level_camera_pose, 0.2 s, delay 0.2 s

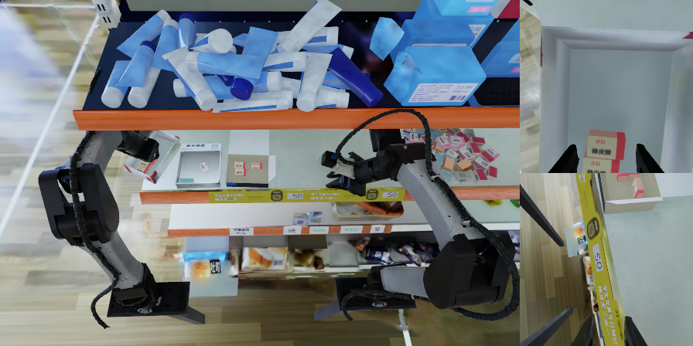R 205 715 384, -60 78 18, 17 -9 98, 27. L -333 783 514, 7 95 31, 94 4 -34, 48. Camera 824, 1 87 49, 100 -1 0
R551679346440578518517491598027 L417696379507595531594504466048

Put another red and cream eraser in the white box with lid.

L416696380510594534593504463048
